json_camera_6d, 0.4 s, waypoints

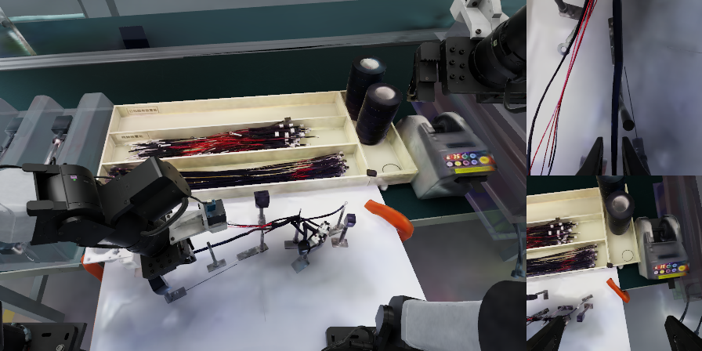R 255 -112 427, 2 12 99, 100 3 -2, 95. L -132 139 548, 35 46 82, 32 76 -57, 19. Camera 596, 0 -59 -81
{"right": {"position": [0.255, -0.112, 0.427], "rotation": [0.028, -0.993, 0.119, 0.999, 0.025, -0.020], "gripper": 0.095}, "left": {"position": [-0.132, 0.139, 0.548], "rotation": [0.878, -0.464, -0.119, 0.324, 0.758, -0.566], "gripper": 0.019}}

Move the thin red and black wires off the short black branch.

{"right": {"position": [0.255, -0.112, 0.427], "rotation": [0.027, -0.993, 0.119, 0.999, 0.025, -0.020], "gripper": 0.095}, "left": {"position": [-0.122, 0.101, 0.514], "rotation": [0.903, -0.406, -0.137, 0.222, 0.717, -0.661], "gripper": 0.019}}
